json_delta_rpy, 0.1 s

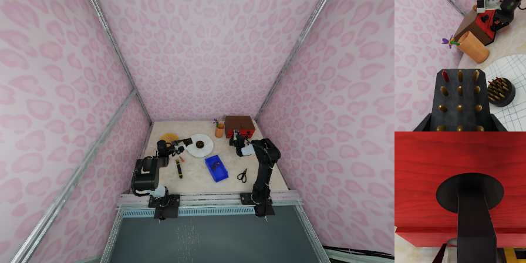R 491 -256 37, 90 -3 -45, -2 -100 1, 26. L 353 172 174, 56 -82 -12, -61 -32 -72, 48. Camera -134 87 887, 64 -1 -77, -2 -100 -1

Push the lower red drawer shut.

{"right": {"position": {"x": -0.6, "y": 0.0, "z": -0.4}, "grip": 0.29}, "left": {"grip": 0.39}}
